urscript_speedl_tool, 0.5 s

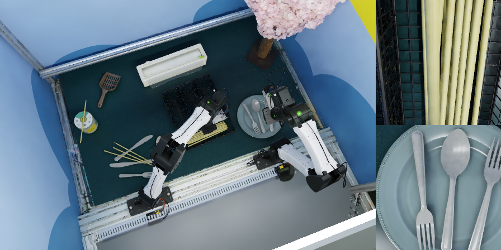R 339 1175 424, -13 92 37, 94 0 33, 22. L 73 1287 394, -1 100 -1, 42 -1 -91, 4. Camera 1364, 0 95 30, 100 0 0

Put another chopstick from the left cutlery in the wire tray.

speedl(in_tool([0.000, 0.000, 0.000, 0.00, 0.00, 0.00]), a=5) # right
rq_move(192) # right
speedl(in_tool([-0.007, 0.001, 0.031, 0.00, 0.00, -0.01]), a=5) # left
rq_move(255) # left
